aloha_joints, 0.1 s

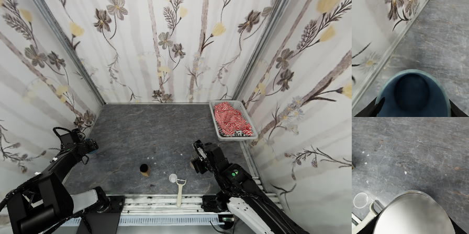R joints 32 40 33 -42 0 -1, 193 -185 144, 55 34 -76, 54 -84 1, 68. L joints 30 73 36 -12 0 -1, 290 470 98, 56 33 -76, 49 -87 -1, 72. Camera -58 -59 804, 63 -1 -77, -1 -100 1
[0.518, 1.277, 0.621, -0.203, -0.008, -0.023, 0.76, 0.551, 0.700, 0.571, -0.729, 0.002, -0.015, 0.71]

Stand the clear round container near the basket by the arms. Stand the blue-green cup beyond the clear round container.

[0.520, 1.278, 0.620, -0.194, 0.002, -0.029, 0.33, 0.554, 0.709, 0.580, -0.723, -0.005, -0.017, 0.29]
